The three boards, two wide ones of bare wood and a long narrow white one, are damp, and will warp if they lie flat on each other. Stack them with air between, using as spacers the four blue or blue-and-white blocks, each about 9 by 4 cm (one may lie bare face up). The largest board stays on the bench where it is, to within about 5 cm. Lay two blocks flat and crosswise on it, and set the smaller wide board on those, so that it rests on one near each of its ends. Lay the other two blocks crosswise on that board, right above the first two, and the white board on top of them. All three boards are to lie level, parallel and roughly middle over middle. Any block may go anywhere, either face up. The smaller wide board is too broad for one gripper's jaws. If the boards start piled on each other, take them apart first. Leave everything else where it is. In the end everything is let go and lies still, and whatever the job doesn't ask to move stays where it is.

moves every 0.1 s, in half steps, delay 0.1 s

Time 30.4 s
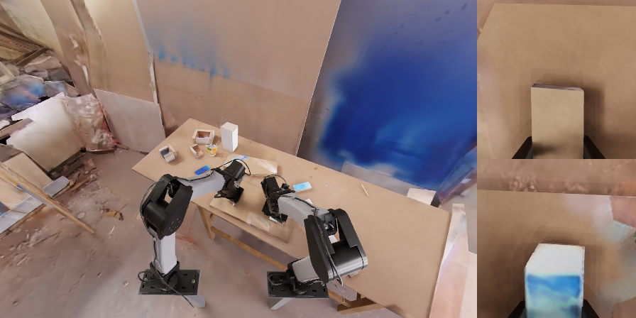C548 R541701355515594530589500455040 L494700375516595527588498453036

R501496506503504497500 L513500522510498498500
R501496506503504497500 L511500520510498498500
R501496506 L510498516507500496500
R501496506 L506498511
R501496506 L503496505
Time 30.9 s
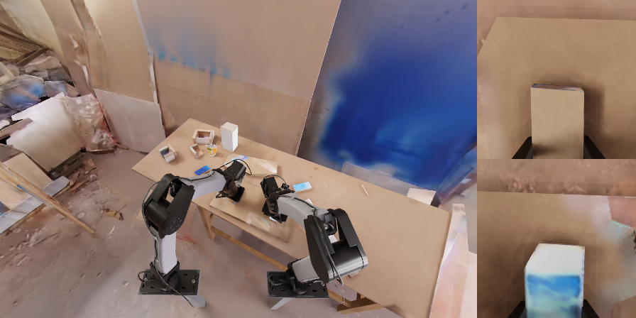C548 R541701355517594531589499454040 L496701377516594530589499454036

R501496506 L500496502
R501498506
R501496506
R501496506
R501496506502500500523 L498498498500500500523
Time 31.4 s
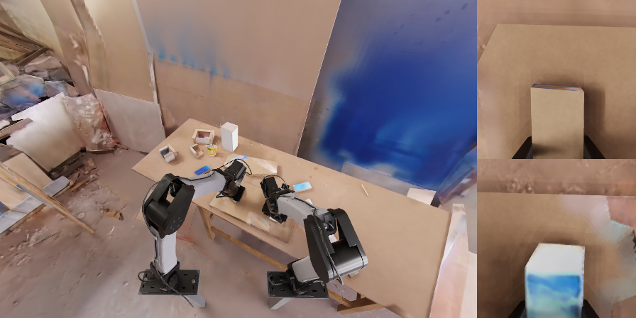C548 R541701355517594531589499454040 L496701378517594531589499454036

R501496506502500500523 L498498498500500500523
R498498502502500502515 L498498498500500500515
R496498501
R498498498
R497498497
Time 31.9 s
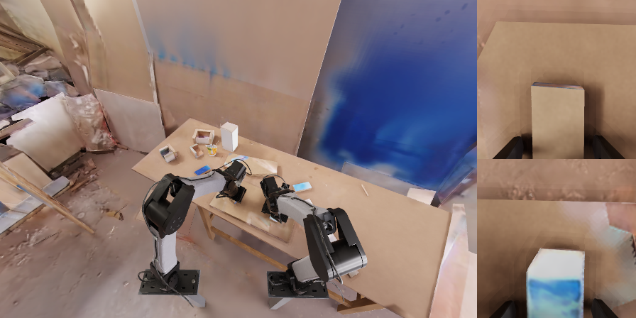C548 R541701356518593532588499453063 L496701378517594531589499454059

R494464491 L497462495
R491430486 L494428489
R491420516502492508529 L490420510501500494533
R495426544503486514529 L488416537503500485533
R502452555498482517515 L489432554502502481517
R505476560494476518500 L480456560500504480500
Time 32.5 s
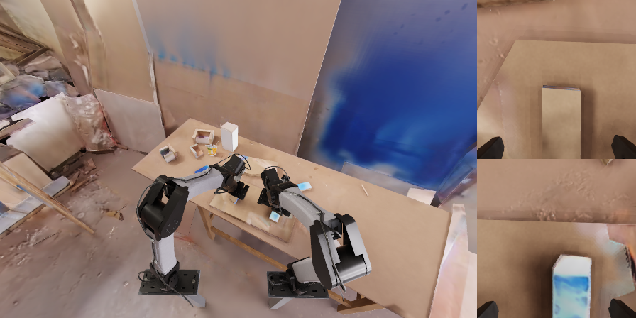C548 R540690362514592537589505455091 L495693381519592534589497455091

R500492566492472518500 L487470560497508478500
R493494573494468520500 L495480562497510478500
R491492582498468521500 L502492567497512478500
R491488588503468522500 L503498569499514476500
R491488590503468524500 L503496571501514475500
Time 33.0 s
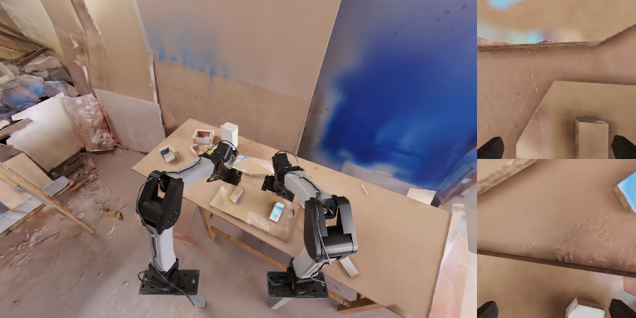C548 R542688377501594535592513464091 L490688394529589535589488457091

R491490592506468525500 L504492577504514472500
R491490592504468526500 L508488582506514472500
R491492588504468526500 L510488584508514472500
R490494586502468526500 L508490584508514472500
R491498580500470527500 L508492582508514472500
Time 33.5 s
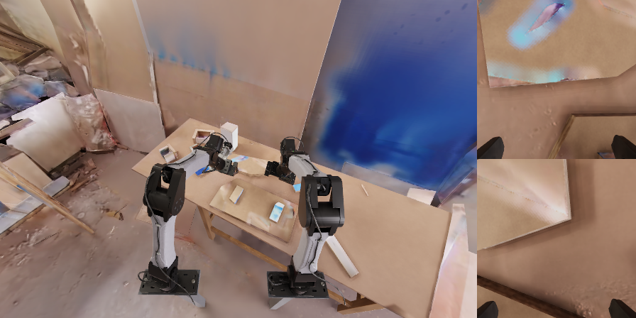C548 R544687397485592537594525476091 L488688408541584535587477455091

R491502570497470525500 L506492576509514474500
R489502543496476521500 L508492558507514478500
R488504529496478519500 L511494549508514480500
R488504521494480518500 L513496542508514482500
R491506526496482517500 L511498543509512484500
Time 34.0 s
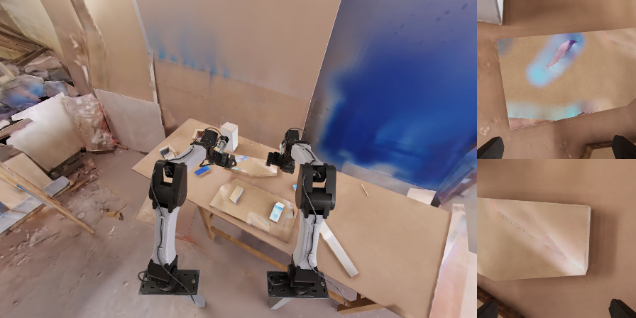C548 R544688411472589536593534487091 L487689419550579536583469453091

R494508522495484515500 L509500539507510484500
R494510511495486515500 L506498536507510486500
R496506509495486513500 L507496533507510486500
R495504507495488513500 L506496529508510488500
R496504509497488513500 L506496529506510489500
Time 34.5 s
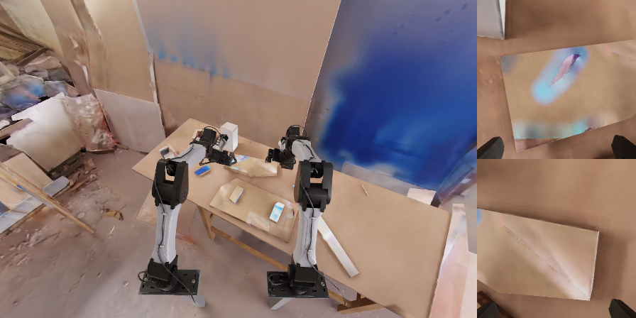C548 R544689417467588534592538492091 L487690424554576536580466451091

R495506505497488513500 L506498529506510489500
R495508505495490513500 L506498527506508489500
R494506501496490511500 L504502518504508491500
R495504495496492509500 L505500513502508491500
R496502491496492509500 L507498513504508491500
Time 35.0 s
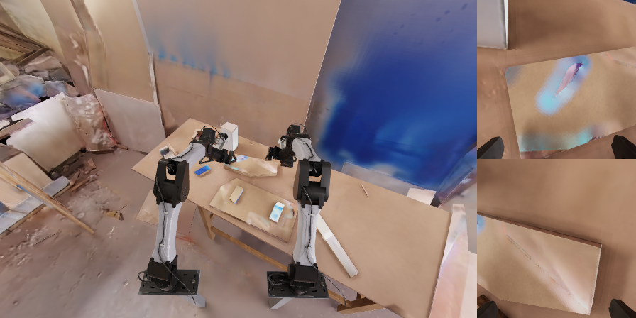C548 R544689420464587533591540494091 L487690427556574537579465450091

R496502493496494509500 L505496513505508493500
R496500493498494509500 L505498511505508493500
R497502495498494509500 L505498511505506493500
R497504495497496507500 L502498510503506493500
R497504495497496505500 L503498505501504496500
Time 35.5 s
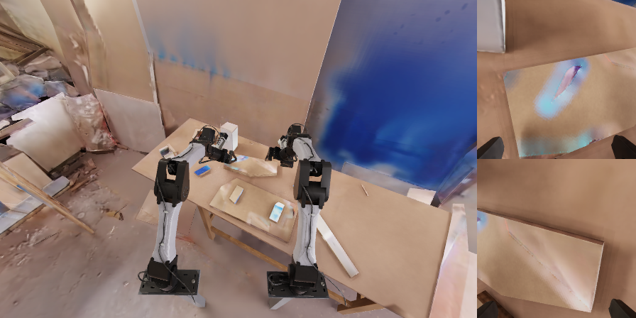C548 R544689420461587532591542495091 L487690428558573536578464448091

R495502497 L503496503
hold
hold
hold
hold
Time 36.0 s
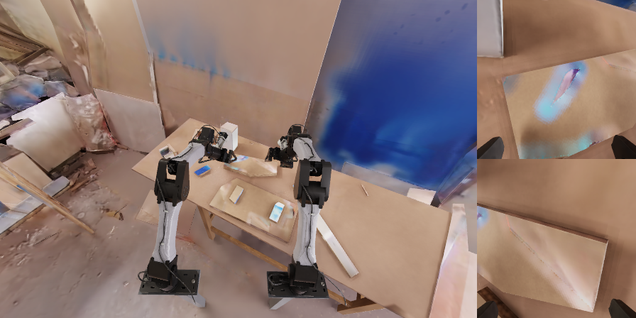C548 R543690419459586530590544496091 L488690429560571536576463447091

hold
R500514502 L500514500
R498524502 L500526500
R498534502 L502536500
R498532502 L502534500
R498536502 L501536496
R498536502 L500538492
R498536502 L500542492
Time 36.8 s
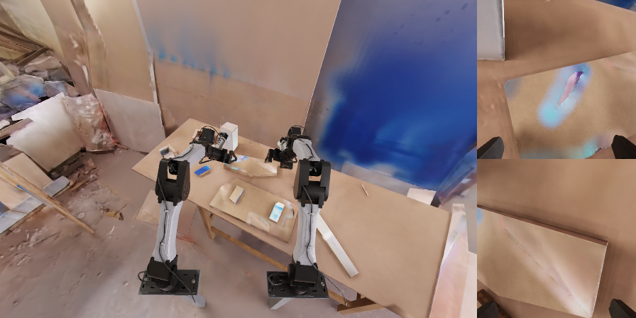C548 R543692419459586530590544496091 L488692430560570537576463446091

R497536503 L500544490
R497536503 L500546490
R497534503 L500544490
R496530501 L500536490
R496524501 L500530490
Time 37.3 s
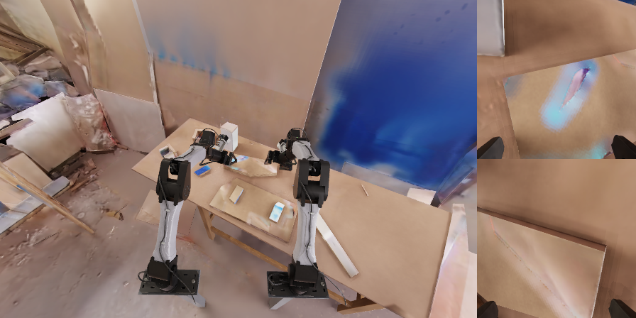C548 R543696420459586530590544496091 L488696430560570537576463446091

R496520501 L500526490
R496518499 L500524490
R498518498 L499524488
R498514498 L499524488
R500506502 L500522490
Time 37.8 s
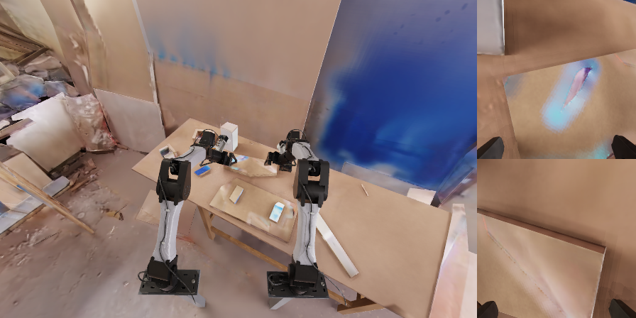C548 R543698420459586530590544496091 L488697430560571537576463446091

L501514494
L502506498
hold
hold
hold
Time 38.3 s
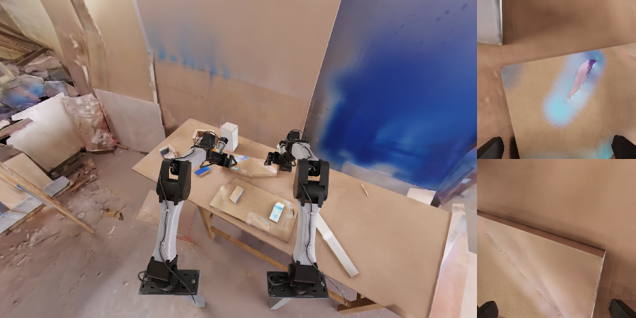C548 R543698420459586531590544496091 L487699429560571536576463447091

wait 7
R490502500 L510498498
R480502502 L520498496
R478502503 L523498495
R472498504 L528494496
R471494506 L528488496
R471490508 L524486499
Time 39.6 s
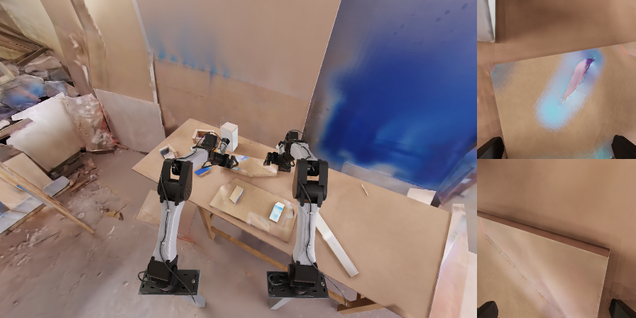C548 R542699420460586530590544495091 L490700428559572536577463448091

R473488510 L524484499
R474484512 L528480496
R476482513 L528480496
R478482513 L528478496503504497500
R478482511505498503500 L526478496503506495500
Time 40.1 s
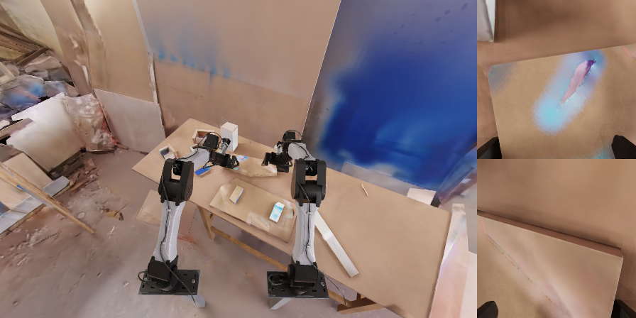C548 R540699420461587529590543493091 L490700428557573537578464449091

R478482511505498503500 L525478494503506495500
R478482511507496503500 L525476494503506495500
R478482511507496503500 L527478494503506495500
R478482511507496503500 L525478494503506495500
R480480511507496503500 L525478494503506495500
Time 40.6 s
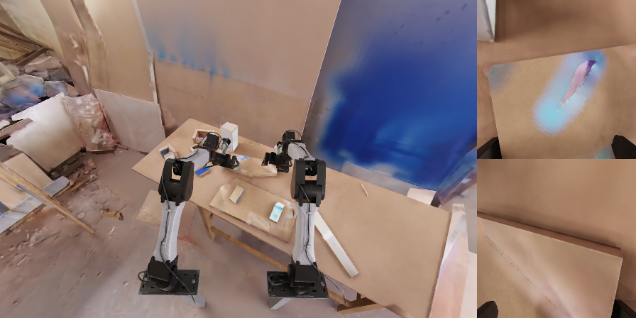C548 R540699420462588529590542492092 L490700428557574537579464450091

R480480511507496505500 L523478495503506495500
R480480511505496505500 L523478495503506495500
R482482510505496505500 L523478495503506493500
R481484508505496505500 L523478495503506493500
R482490502503496505500 L523478495503506493500
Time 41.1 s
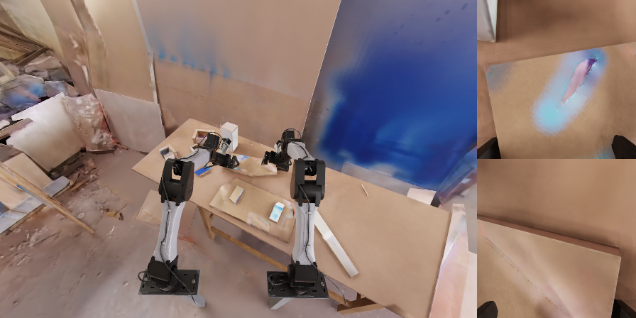C548 R540698421463588531591541492092 L490701429556574537579465450091

R482492500501496506500 L523478495503508493500
R484492500501496506500 L523478495503508493500
R467488499505490513500 L539476483503516487500
R451484499509484523500 L556474474502524479500
R447474501511482524500 L560458477505526476500
R446464506516482525500 L567444479509528474500
R446448504514482526500 L565430480509528474500
R446434504514482526500 L565414478509528474500
R447420499514482526500 L564400474509528474500
R447406493514484526500 L565386469509528474500
R448398477514486526500 L564374457509530474500
R448404479516486525500 L565378461511530473500
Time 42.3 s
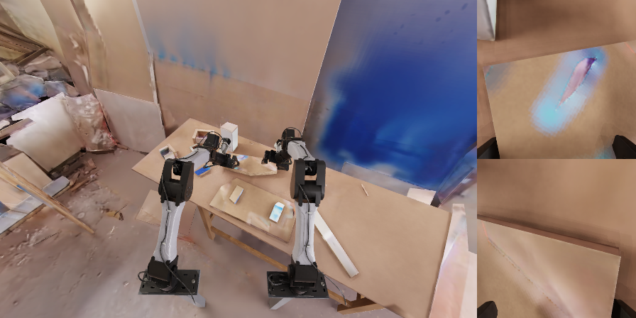C548 R540697421463588530591541492092 L490699428556574537579465451092

R450392468518488525500 L565376451511532473500
R452398449516490525500 L566386435509534474500
R454406430512492526500 L565398414507536474500
R457412425513496524500 L564410400505538476500
R462416430515498523500 L565420396503538477500
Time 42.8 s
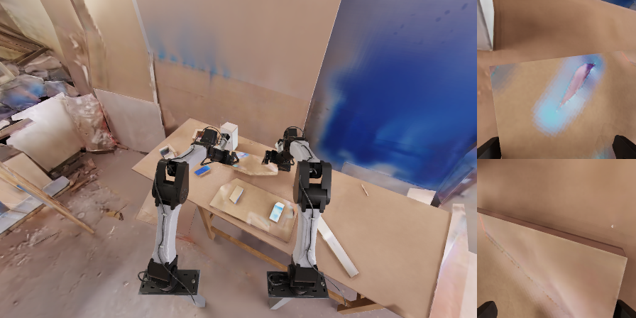C548 R539689412462587530590542492092 L490688423558572537578464448092

R467422433519498522500 L566428398506538478500
R470426437521498522500 L565436396504538479500
R472432439523500520500 L567440393505538476500
R475434442525500519500 L565442396505538476500
R475438444525500519500 L565444396507538476500
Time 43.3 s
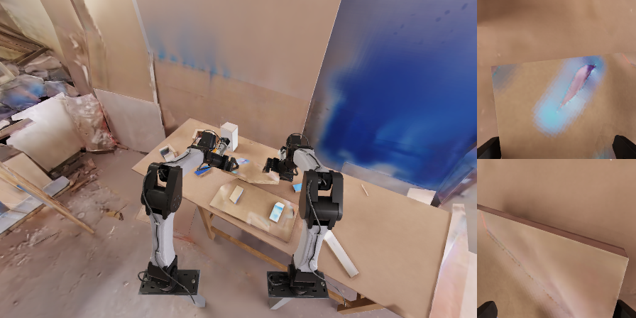C548 R538684395462588530589543487092 L490684409559573533575464445092

R478440447526502517500 L566444400507538474500
R480446447526502517500 L566448400509538474500
R482450447526502517500 L564452398507538474500
R483456449526502517500 L564454398507538474500
R483460450526502517500 L562456398506538472500
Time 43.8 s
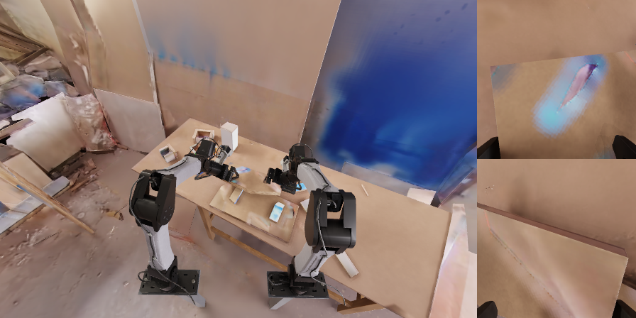C548 R538682378463587532588543483092 L490683395560574530573464442092

R485466452526504517500 L562460398506538472500
R485470452526504515500 L560464399506536472500
R486476456526504515500 L558470401506536472500
R486482462526504515500 L557476406506536472500
R484480485526502517500 L556472426504534472500
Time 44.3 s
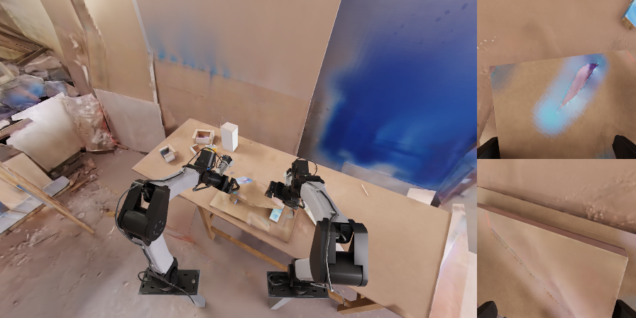C548 R538683362465588534588543479092 L492685381562574527570464438092

R485490505526500517500 L555482443504532472500
R486496521528498516500 L554488457506530472500
R485502524528496516500 L552494458506528472500
R486490528528496516500 L553484462504528472500
R484482532528496516500 L550482467502528473500
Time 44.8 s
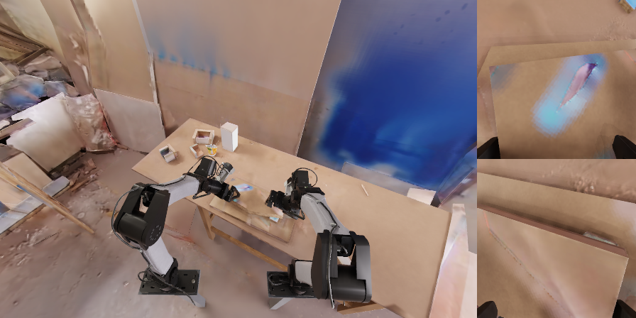C548 R538689355466588533587543477092 L492690375562574525568464436092

R485480534528496516500 L550480469501526475500
R484484530526496517500 L548488465499526476500
R483484526524496515500 L545494462495526477500
R483486526522496516500 L545498462495526479500
R483490524520496516500 L545500462493526479500
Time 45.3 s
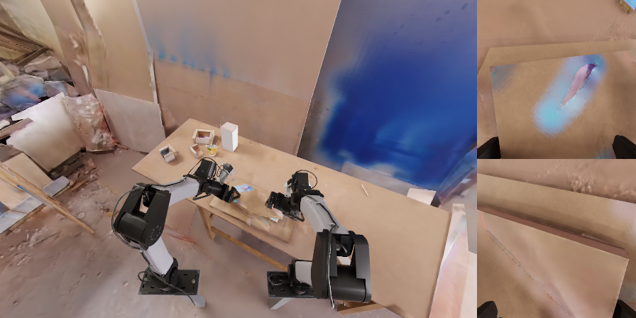C548 R538690356466588535587543477093 L492690375563573527568465435092

R482496522520496516500 L542506460493526479500
R482494522520496516500 L542504460491526479500
R482494522520494516500 L542504460491526479500
R482494520518494517500 L542500460491526479500
R482494520518494517500 L542500460491526479500
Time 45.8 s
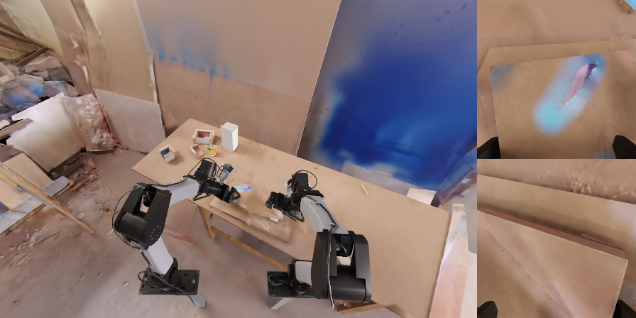C548 R538691356466587535587543477093 L492691376563573527568465435092

R482492520520494516500 L542500460491526479500
R482492520518494517500 L542500460491526479500
R482494520518494517500 L542500460491526479500
R482492520518494517500 L542500460491526479500
R482492520518494517500 L542500460491526479500
R488496519515498511500 L527502472494520483500
R491500516511500506500 L513502483495516489500
R503500512511504502500 L500502490496512493500
R514500507508504498500 L489502498499510496500
R527496500508504498500 L476498503497508495500
R538490496508504498500 L465492510497508495500
R543474493508504498500 L460474513497506497500
R546456488508504498500 L459458517
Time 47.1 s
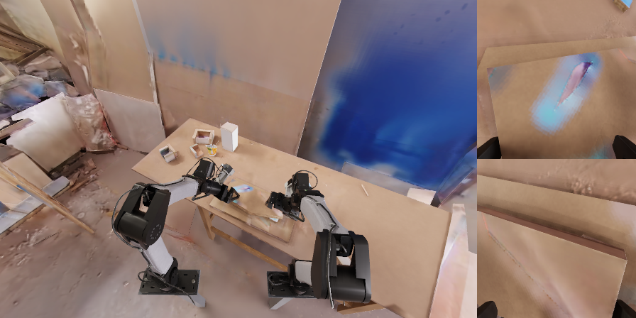C548 R539690356465587536587544477093 L492690375566571525564464433092

R541448483505504493500 L455454510
R536450476498504492500 L451454500497496505500
R546464488489520486495 L427458512497496513495
R562474505484538481495 L407464533496496521495
R564492502483538479492 L409482534496494521492
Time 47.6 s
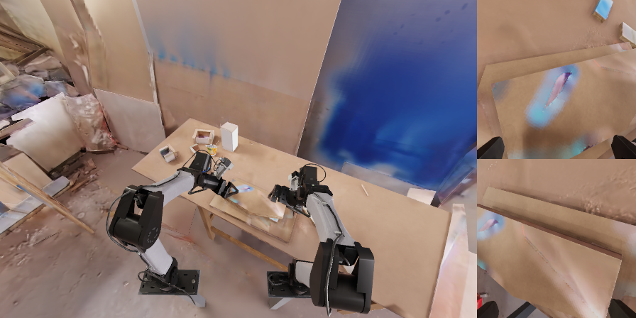C548 R541678359463583542586548481089 L491679377569569522560463429089

R578512512478548476492 L403506535491496526492
R586526518474552475492 L401536532484498530492
R579524515476548476492 L407540533484498528492
R585522522478550476492 L398542539486496532492
R589522526478554474492 L392544540487498534492
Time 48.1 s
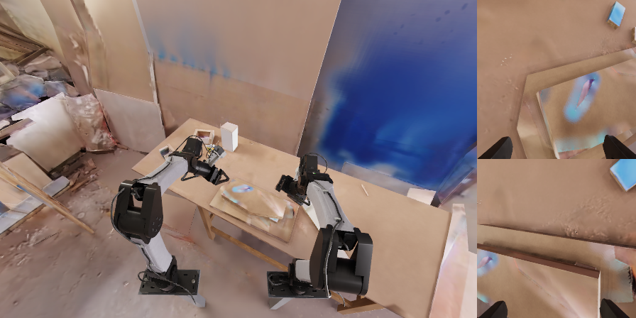C548 R547676367476587542582542461075 L482673386565572523561469427075

R582520519480548476492 L399542534488496531492
R586526520478552474494 L392548538489496533492
R593526521476556473500 L387552537487498536494
R587524516478548474500 L397550533487498534500
R591530513476552475500 L391556536489498533500
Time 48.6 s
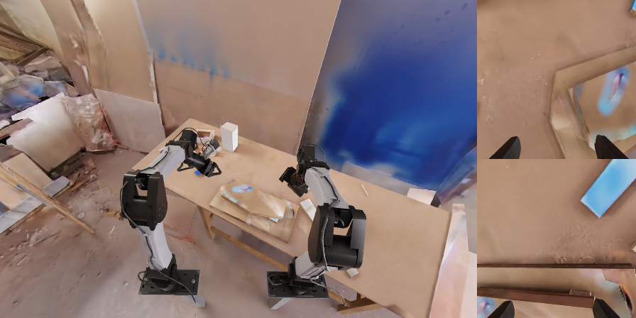C548 R554677377490591539574534441065 L473673396559578523561476425063

R594534510474554475500 L387560535487498536500
R587530506476548476500 L396556529486498532500
R591538503472550475500 L390564532487498534500
R596542499470554476500 L386570531487498536500
R589536497472548475500 L397564525486498532500
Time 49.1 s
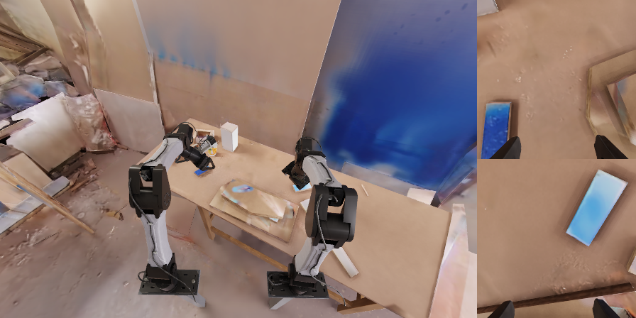C548 R561681387501594533560525424065 L465676407551582524561485422062

R590546489472550475500 L396574523486498532500
R589546478471550478500 L399578518486498532500
R590546480471548478500 L402578519486498532500
R581536470473538479500 L410570507486496528500
R575534461475534479500 L416568500485494526500
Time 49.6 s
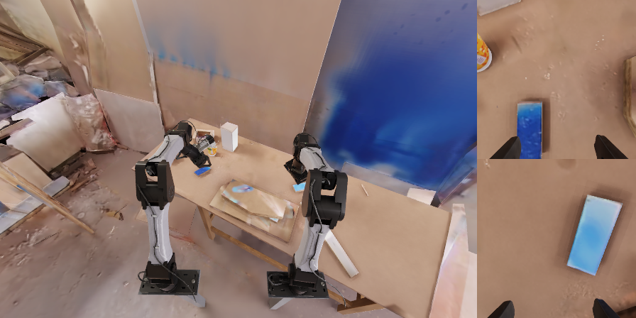C548 R567688395510597524545517412065 L459683415544586525559493420062

R572532456475532479500 L421566493487494525500
R571534458475532479500 L423566496487494525500
R570534456475530481500 L427568495487494523500
R568530454475528481500 L430570497486494521500
R568526454477526480500 L433566500490494521500
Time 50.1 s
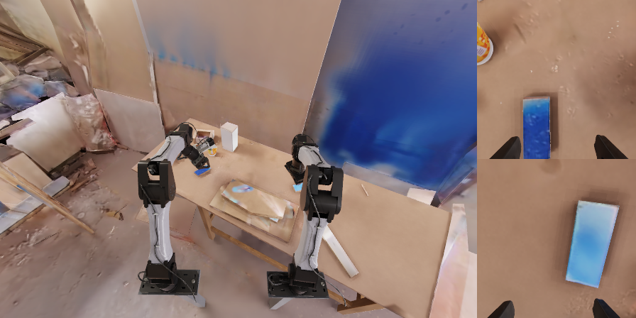C548 R568693396512598518535513407065 L457687416540589523559495419062

R568524456477524480500 L433562502492496520500
R568528454475524479500 L433560504493496522500
R567524453475522481500 L435560502492496520500
R565520451477518480500 L436556500490494519500
R564514447479516480500 L436548498492494518500
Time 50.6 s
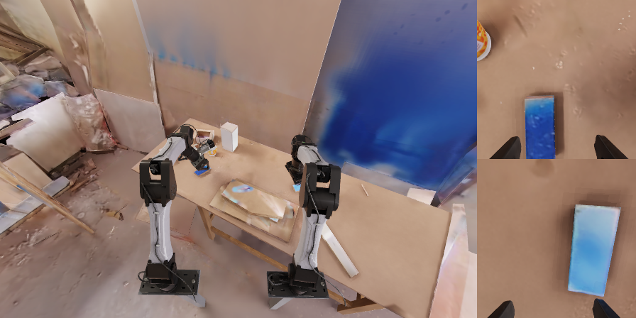C548 R569695397514598515529511405065 L456691417537590523558496419062

R563510449479514480500 L436544498492494518500
R563510449479514480500 L436542498491492516500
R563510449479514480500 L436542498491492516500
R557510453482512481500 L446538495491494514500
R545510464484508485500 L454524496494494511500
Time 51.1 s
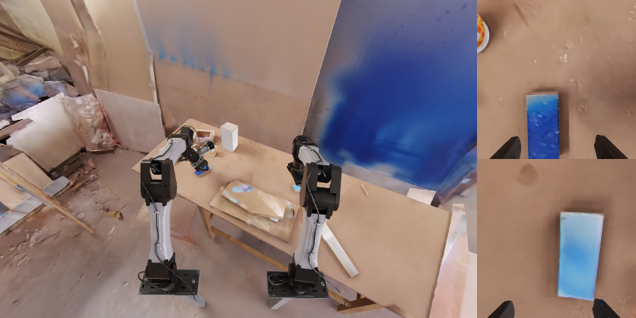C548 R573696394517598511526507404065 L453694417534592522559497419062

R527508474489504488500 L471508496497496507500
R513508483492502492500 L491498496
R504506489495500495500 L503496495
R501506494 L505496495
R497506497 L505496497
